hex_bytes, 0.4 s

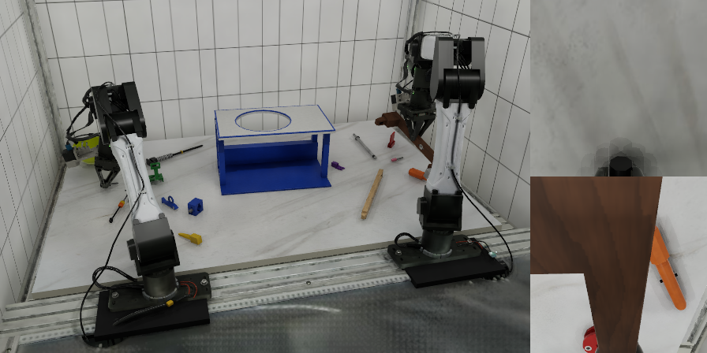R 407 538 1186, 0 100 0, 94 0 35, 12. L -449 666 1158, -25 97 -7, -27 0 96, 11. Camera 685, 0 49 87, 100 0 0

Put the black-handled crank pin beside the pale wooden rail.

800800800800800800FFF68568551676E80CA81FF8
